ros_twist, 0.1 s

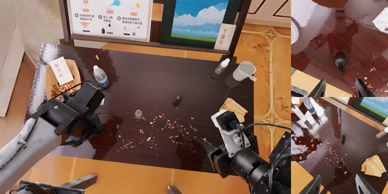R 244 -217 200, 52 43 -74, 61 -79 -3, 59. L 223 128 61, -2 -2 -100, 64 -77 0, 50. Camera 179 -53 760, 24 3 -97, 14 -99 0

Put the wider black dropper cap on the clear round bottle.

right_twist: {linear: {x: 0.000, y: 0.001, z: 0.003}, angular: {x: 0.00, y: 0.00, z: 0.00}}
right_gripper: {position: 0.060}
left_twist: {linear: {x: 0.000, y: 0.000, z: 0.000}, angular: {x: 0.00, y: 0.00, z: 0.00}}
left_gripper: {position: 0.051}
